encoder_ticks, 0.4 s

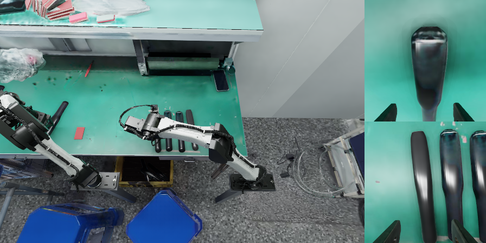R joints 73 136 128 -72 27 70, 217 92 104, 47 2 -88, 1 -100 -1, 55. L joints 51 115 87 -58 9 -115, 271 649 56, 16 -5 -99, 26 97 -1, 62. Camera -168 -17 951, 45 -2 -89, 0 -100 2
2878,3596,3502,1231,2350,2846,55,2623,3361,3041,1383,2154,741,62

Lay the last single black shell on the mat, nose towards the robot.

2878,3605,3509,1224,2348,2845,56,2622,3379,2993,1467,2152,734,62
